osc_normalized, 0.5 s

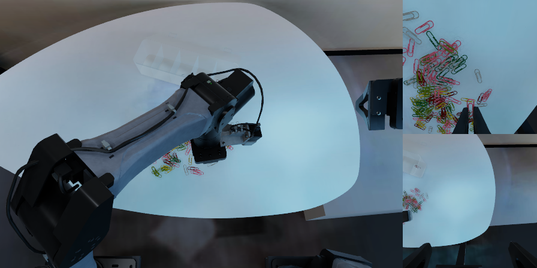R 270 -293 301, 47 -1 -88, 2 -100 2, 92. L 268 -6 67, -1 -1 -100, -99 -16 1, 7. Camera 60 6 695, 37 0 -93, 0 -100 0

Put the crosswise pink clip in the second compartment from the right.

[0.000, 0.000, 0.000, 0.000, 0.000, 0.000, -1.00, 0.051, 0.016, 0.029, -0.005, -0.006, -0.023, 1.00]
